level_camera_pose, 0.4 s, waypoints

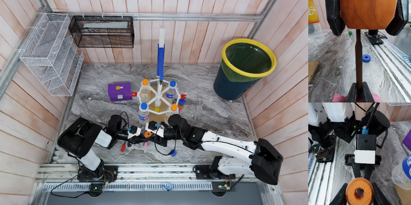R -23 780 274, -89 45 10, 12 1 99, 33. L -38 868 280, 98 15 -16, -16 -3 -99, 7. Camera 947, 1 86 50, 100 -1 0
R494695318411545510512501599033 L490717320598515484484497401007

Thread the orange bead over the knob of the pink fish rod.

R494687318410542510511499599000 L491716320598514484483500401000
